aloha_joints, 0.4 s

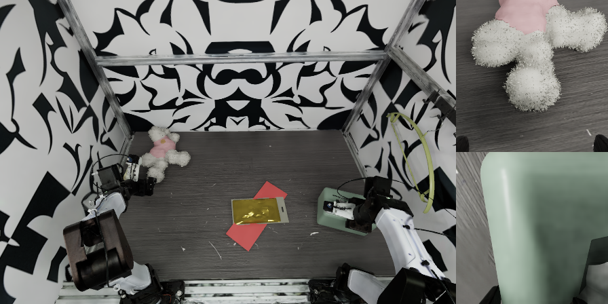R joints -20 63 41 -49 0 -92, 217 -379 102, 31 -10 -94, 90 -28 33, 50. L joints 22 86 45 -4 26 23, 381 393 114, 75 -14 -65, -17 -98 1, 91. Camera -115 60 883, 63 -1 -77, -2 -100 -1
[0.390, 1.500, 0.778, -0.069, 0.452, 0.398, 1.00, -0.342, 1.098, 0.721, -0.863, -0.007, -1.610, 0.55]

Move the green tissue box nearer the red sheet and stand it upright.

[0.390, 1.499, 0.778, -0.069, 0.451, 0.398, 0.99, -0.344, 1.111, 0.668, -0.770, -0.013, -1.608, 0.18]
